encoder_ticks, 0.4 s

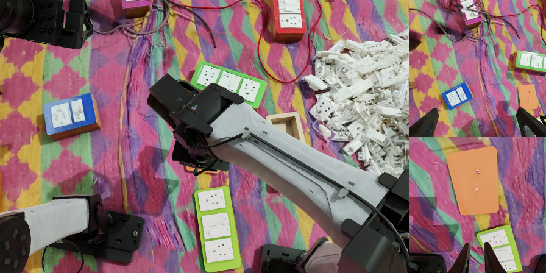R joints 57 97 72 -63 0 58, 169 30 103, 2 4 -100, -2 -100 -4, 19. L joints 13 77 99 -83 6 11, 279 277 323, 50 1 -87, 0 -100 -1, 94. Camera 12 -6 704, 32 6 -94, 19 -98 0
2693,3147,2872,1329,2047,2707,19,2194,2919,3171,1105,2116,2177,94

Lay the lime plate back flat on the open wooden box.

2914,2962,2655,1324,2049,2721,19,2194,2919,3171,1105,2116,2177,95
